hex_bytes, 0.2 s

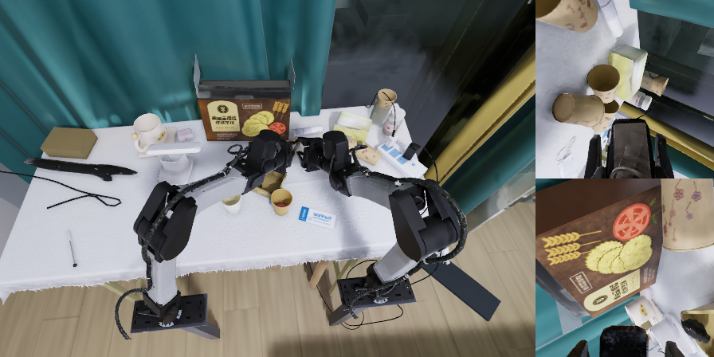R 90 740 592, -50 40 76, -7 86 -50, 47. L 62 725 572, 56 44 70, 7 -87 49, 30. Camera 914, -2 84 53, 100 2 0

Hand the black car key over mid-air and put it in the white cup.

80082A71D7EB8037EA7D182A7946DC89A8227DFBB8
